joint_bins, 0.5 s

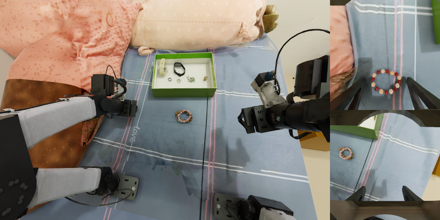R joints -2 70 56 -56 -9 -20, 266 -214 150, 36 14 -92, 33 -94 -1, 82. L joints 8 87 36 -15 3 6, 304 260 19, 42 -1 -91, 1 -100 1, 89. Camera 64 -5 565, 41 15 -90, 17 -98 -8

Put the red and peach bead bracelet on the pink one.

128 128 128 128 128 128 227 128 128 129 127 128 128 234
